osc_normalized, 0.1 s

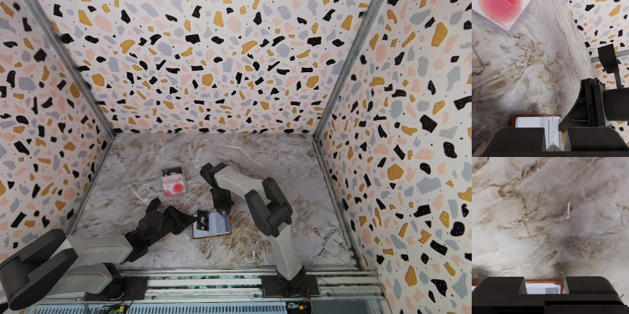R 261 -69 21, 1 -4 -100, 18 -98 5, 11. L 224 47 60, 70 -59 -40, 7 -50 86, 0. Camera -123 -90 870, 64 -3 -77, -2 -100 2

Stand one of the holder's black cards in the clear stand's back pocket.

[-0.001, 0.003, 0.000, 0.000, 0.000, 0.000, 0.70, 0.001, -0.001, 0.020, 0.000, 0.000, 0.000, 1.00]
